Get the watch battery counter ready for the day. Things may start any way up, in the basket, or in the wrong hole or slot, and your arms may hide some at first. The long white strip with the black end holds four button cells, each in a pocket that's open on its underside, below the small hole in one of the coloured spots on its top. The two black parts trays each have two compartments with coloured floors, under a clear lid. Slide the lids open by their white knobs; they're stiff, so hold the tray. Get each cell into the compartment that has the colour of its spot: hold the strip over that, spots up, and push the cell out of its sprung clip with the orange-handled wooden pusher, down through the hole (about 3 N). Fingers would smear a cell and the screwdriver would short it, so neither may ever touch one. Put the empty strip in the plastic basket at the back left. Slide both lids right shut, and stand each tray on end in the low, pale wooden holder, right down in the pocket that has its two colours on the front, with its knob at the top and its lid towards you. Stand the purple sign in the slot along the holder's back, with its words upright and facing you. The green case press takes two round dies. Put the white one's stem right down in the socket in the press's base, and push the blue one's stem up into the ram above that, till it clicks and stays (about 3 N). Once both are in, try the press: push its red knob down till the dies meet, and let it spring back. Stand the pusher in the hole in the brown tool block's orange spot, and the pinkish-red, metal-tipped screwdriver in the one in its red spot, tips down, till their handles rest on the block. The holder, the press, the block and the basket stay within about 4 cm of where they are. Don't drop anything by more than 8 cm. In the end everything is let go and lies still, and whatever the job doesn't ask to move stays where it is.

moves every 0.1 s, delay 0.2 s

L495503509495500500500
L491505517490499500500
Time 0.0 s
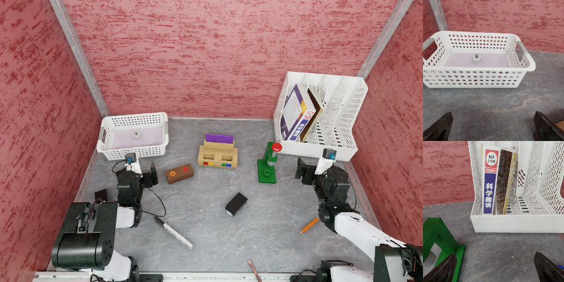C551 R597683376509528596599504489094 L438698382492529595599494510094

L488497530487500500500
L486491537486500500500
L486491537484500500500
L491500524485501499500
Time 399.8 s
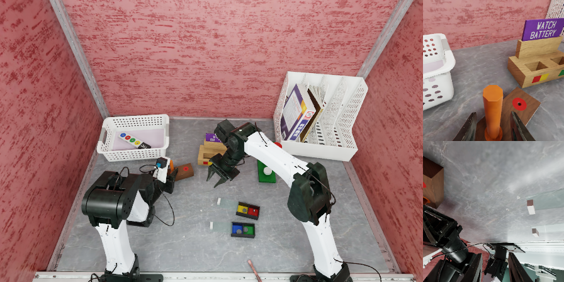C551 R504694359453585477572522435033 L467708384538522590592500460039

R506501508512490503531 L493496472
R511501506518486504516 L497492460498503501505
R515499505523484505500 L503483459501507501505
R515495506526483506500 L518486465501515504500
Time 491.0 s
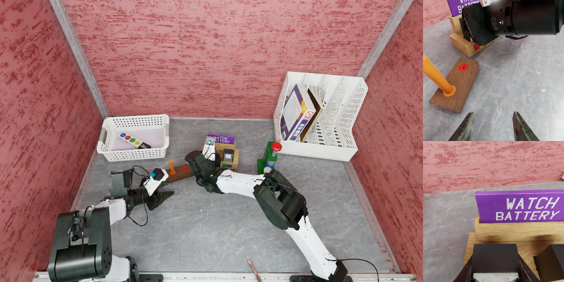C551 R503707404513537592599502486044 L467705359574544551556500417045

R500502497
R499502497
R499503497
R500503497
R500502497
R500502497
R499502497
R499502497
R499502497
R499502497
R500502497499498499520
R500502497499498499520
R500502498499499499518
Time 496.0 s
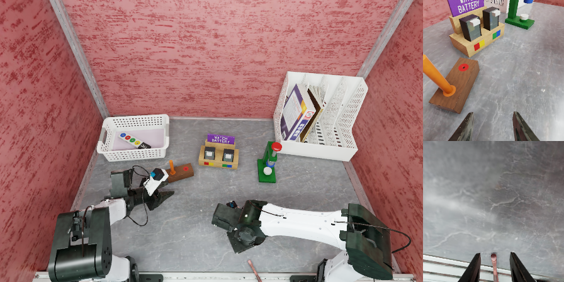C551 R532712310507599507592491537037 L467705359574544551556500417045

R518496457483499497500
R516495461485500498500
R515495467486500498500
R514495471487501498500
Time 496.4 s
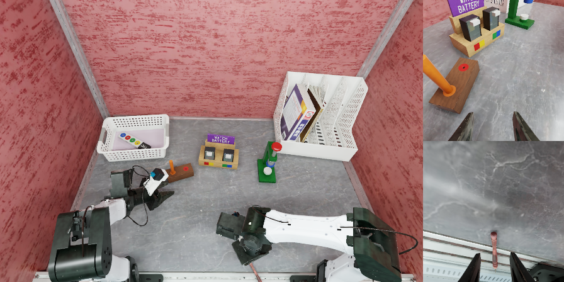C551 R536712300509599495591494541037 L467705359574544551556500417045

R512495475488501498500
R511495478489500498500
R510495480490500498500
R510494481491500499500
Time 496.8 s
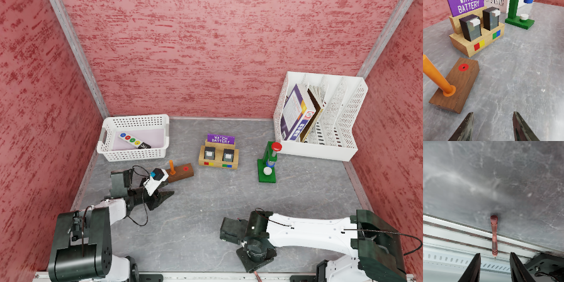C551 R539713293511598486591496542037 L467705359574544551556500417045

R509494482491499499500
R509494483492499499500
R509494484492499499500
R508494486493499499500
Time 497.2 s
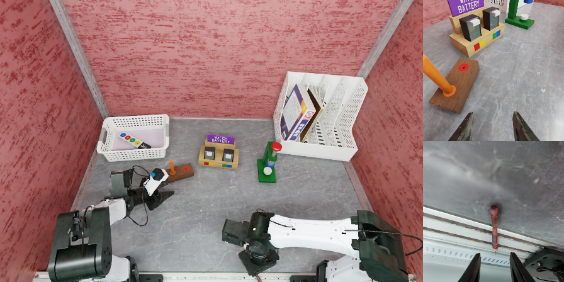C551 R540713290511597480591498541037 L467705359574544551556500417045

R507494489495499499500
R505494491496499499500
R505494492496499499500
R505494492496499499500
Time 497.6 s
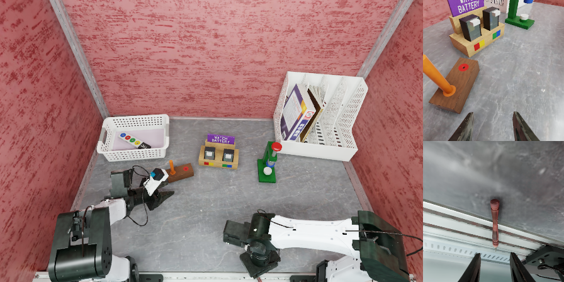C551 R541713289511597477591499542037 L467705359574544551556500417045

R505494492496499499500
R505494492496499499500
R505494492497499499500
R504494493497500499500
R503495494
R503496495
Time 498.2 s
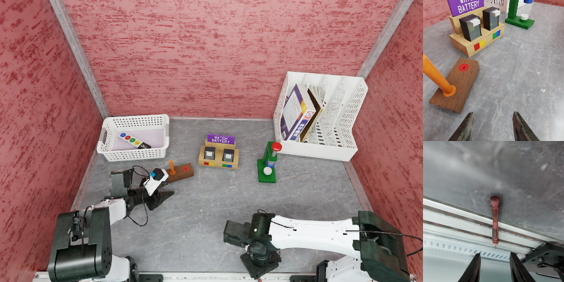C551 R541713288512596476591500542037 L467705359574544551556500417045

R503496496
R503496496
R503496496
R503496496
R503496496
R502496496
R501497498
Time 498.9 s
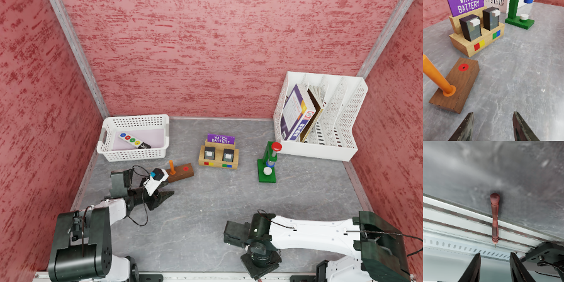C551 R542712287512596475591500542037 L467705359574544551556500417045

R500498499
hold
hold
hold
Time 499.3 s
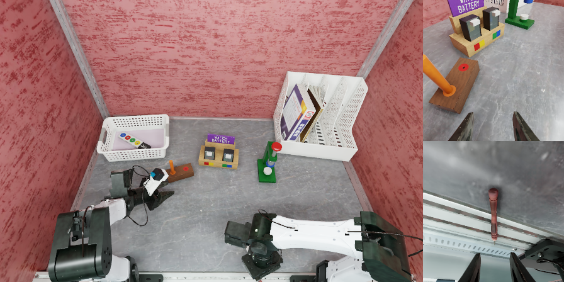C551 R542712286513596473591500542037 L467705359574544551556500417045

R496508500
R493516501
R491521501501499501500
R493521501
R496520500
R498518500
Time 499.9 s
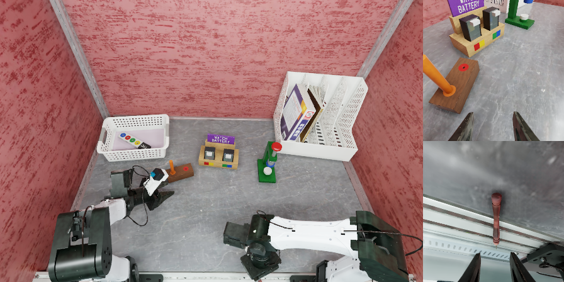C551 R542714286512596473591500542037 L467705359574544551556500417045

R500518499
R500516499
R500514499
R501514498
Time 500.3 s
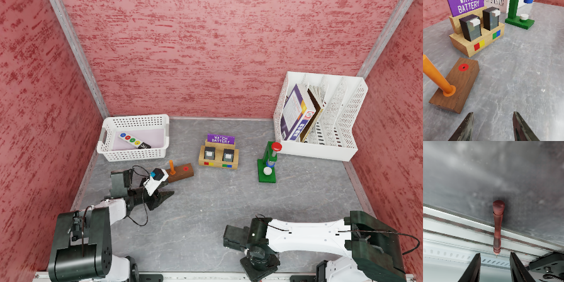C551 R542718286512596474590501543037 L467705359574544551556500417045

R503514498
R503513498
R500510499
R498507500
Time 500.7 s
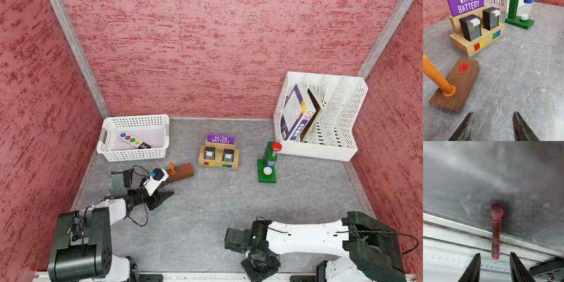C551 R543720285512596474590501544037 L467705359574544551556500417045

R498506500
R499506500
R499506500
R499506500
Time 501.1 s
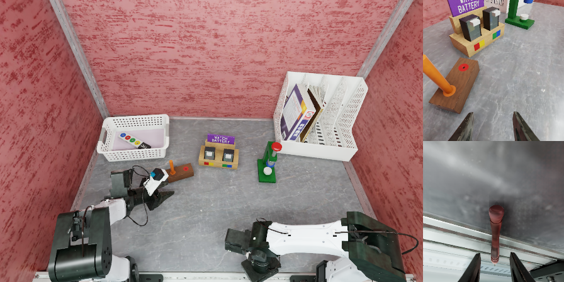C551 R543721285512596474590501544037 L467705359574544551556500417045

R500506500
R500506500
R500506500
R500506500
R500506500
R500505500
R500504500
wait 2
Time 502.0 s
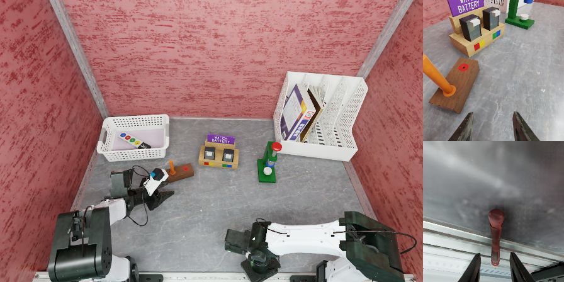C551 R543722285512596474590501543037 L467705359574544551556500417045

hold
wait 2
R500502500
hold
R500501500
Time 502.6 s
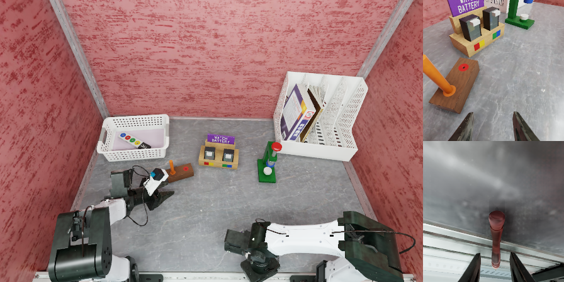C551 R543722285512596474590500543037 L467705359574544551556500417045

R500500500500500500464
R500500500500500500464
R500500500500500500485
R500499500500500500492
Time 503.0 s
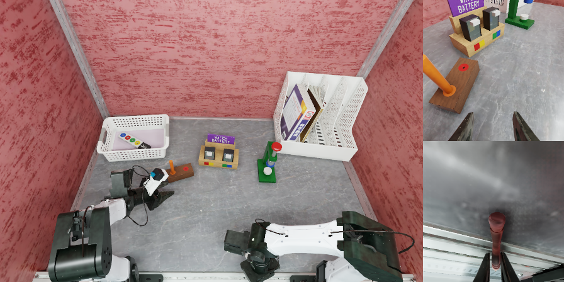C551 R543723285512596474590500543012 L467705359574544551556500417045

R500499500500500500492
R501500500500500500492
R500499500
R500499500
R500499500
hold
R504479502501500500492
R508459504502500501492
R497454515506498505492
R485457525510497509492
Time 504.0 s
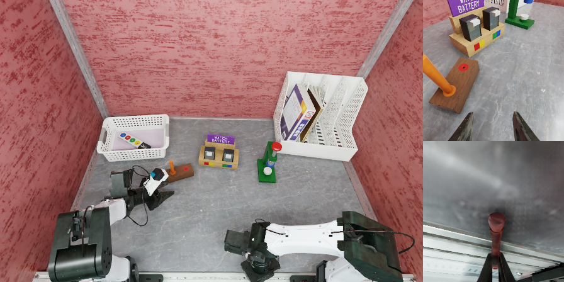C551 R543721285513596474590500543010 L467705359574544551556500417045

R480469533512496509492
R487481527510496506492
R484482529512495507492
R480481532513494509492
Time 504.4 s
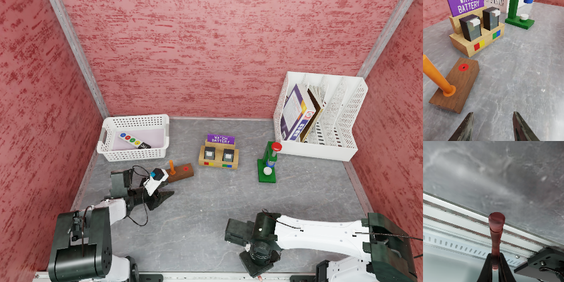C551 R538710290504598481590505543010 L467705359574544551556500417045

R473478539515494512492
R469479544517495513492
R468482546517495513492
R466484548518495513492
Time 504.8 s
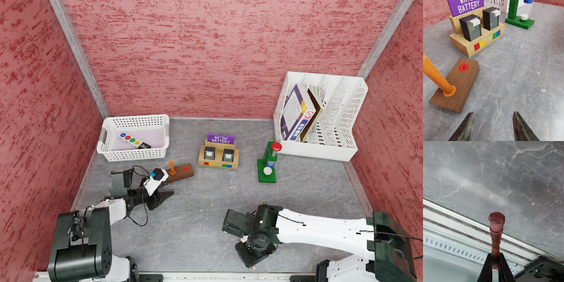C551 R533706298498600491588507547010 L467705359574544551556500417045

R471487541515495511492
R470487542515495512492
R469486544516495512492
R465485549518496514492
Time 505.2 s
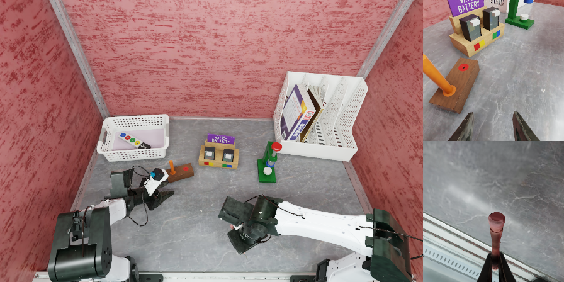C551 R526703308489599502586509550010 L467705359574544551556500417045

R468485544516496512492
R468483545516496513492
R466482548517496514492
R464480552519495515492
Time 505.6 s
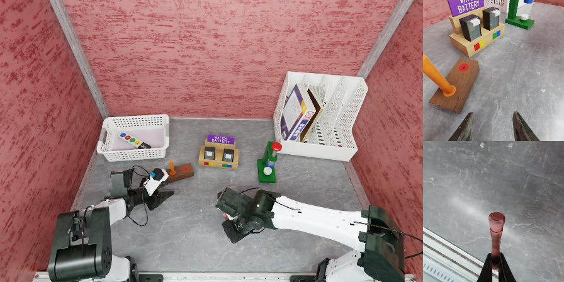C551 R520702318480597512584510553010 L467705359574544551556500417045

R468481545517496513492
R467479546517496513492
R465478548518496514492
R463477553520496515492
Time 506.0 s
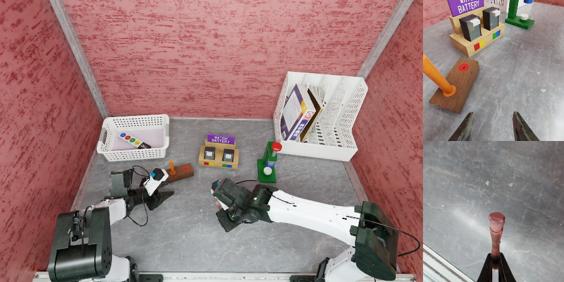C551 R514701328472594521582512556010 L467705359574544551556500417045

R469478545517496513492
R468476546518496514492
R466474549519496515492
R462473554520496516492
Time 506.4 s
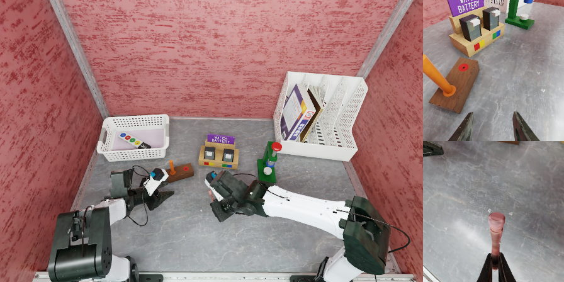C551 R508700338463588529579513560010 L467705359574544551556500417045

R467474545518497514492
R466472546518496515492
R466470547520495516492
R463469554521495518492
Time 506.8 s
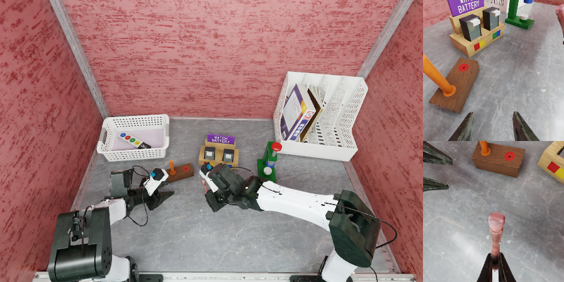C551 R501700348456581538577512563010 L467705359574544551556500417045

R462469556523495519492
R461466556524494520492
R463464550524494519492
R464460551526494520492
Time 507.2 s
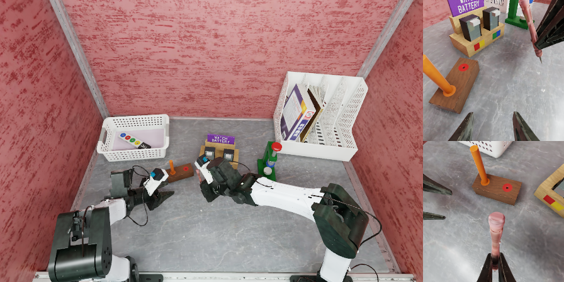C551 R495700360448572546574511566010 L467705359574544551556500417045

R464457552529494521492
R470458544526495518492
R473463541525495517492
R475464537525495516492
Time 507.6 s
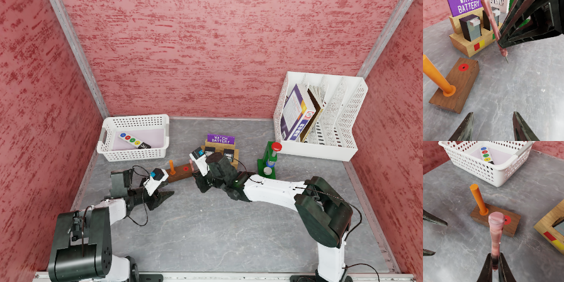C551 R487699372438557554570509571010 L467705359574544551556500417045

R475467536524496516492
R481468529520497514492
R485471522517498511492
R488472519514498510492
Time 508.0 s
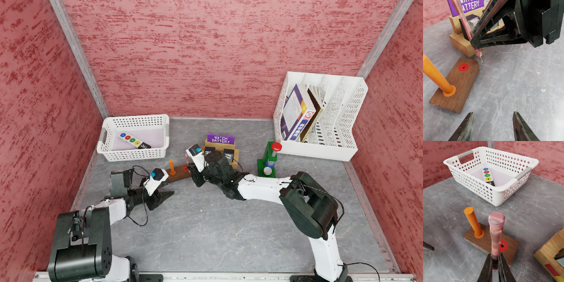C551 R482700380432544558567504574010 L467705359574544551556500417045

R489475518513499509492
R491480516511499508492
R493482515510500507492
R493481515509500507492
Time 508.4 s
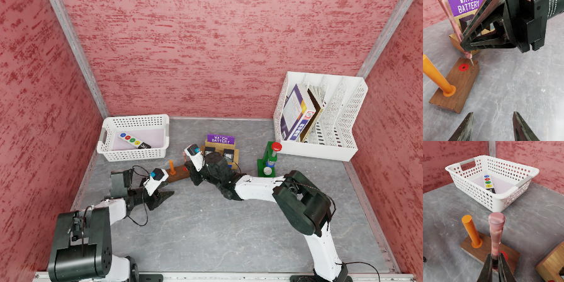C551 R480700382430538560565503576010 L467705359574544551556500417045

R493481516509500507492
R493480516509500507492
R494479515509500507492
R495477513509500507492
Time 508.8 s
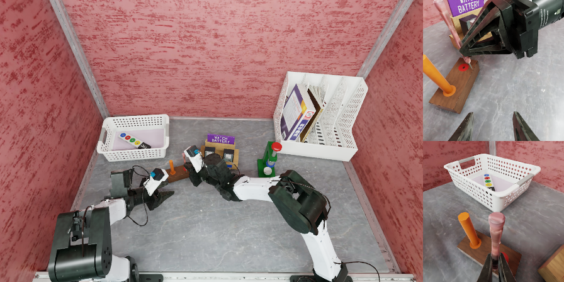C551 R479703383429538560565502576010 L467705359574544551556500417045

R496477512508500506492
R496477512508500506492
R496478512508500506492
R496478512508500506492
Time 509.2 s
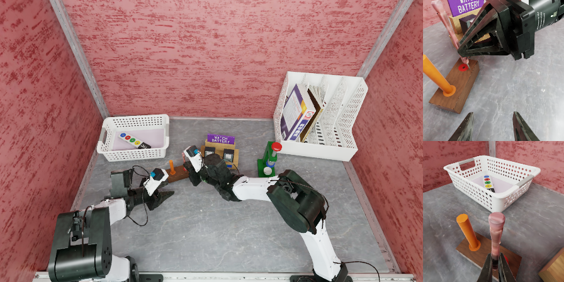C551 R478703384429536560565502576010 L467705359574544551556500417045

R496477512508500506492
R496477512508500506492
R496477512508500506492
R496478512508500506492
R496478512508500506492
R496477512508500506492
R496477512508500505492
R497478512508500505492
R496477511508500505492
R497478511508500505492
R497478512508500505492
R497478511508500505492
R497478512507500506492
R497478511507500506492
R497478511507500506492
R497478511507500506492
R496478511507500506492
R496478511507500506492
R497478511507500506492
R497478511507500506492
R497478511508500506492
R497478512507500506492
R497478512507500505492
R497478511507500505492
R497478511507500505492
R496478511507500505492
R497478511507500505492
R497478511507500505492
R497478511507500505492
R497478511507500505492
R497478511507500505492
R497480510507500505492
R497485507506500504492
R498493503503500502492
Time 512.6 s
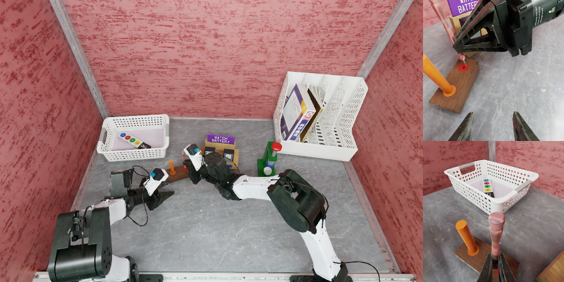C551 R478700386428533561565501576010 L467705359574544551556500417045

R498497501
hold
R499500501
R499502501502500500492
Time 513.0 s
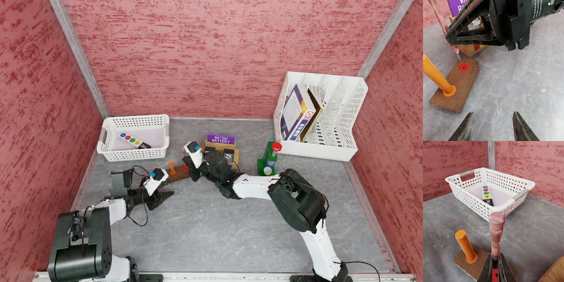C551 R478697387427530562565500576010 L467705359574544551556500417045

R500505501
R501507502
R501509501
R502511501502500500492
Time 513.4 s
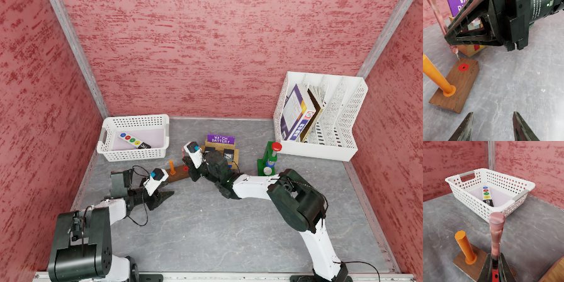C551 R477698387427529562565500576010 L467705359574544551556500417045

R503510500
R503509499
R504508499
R503508498
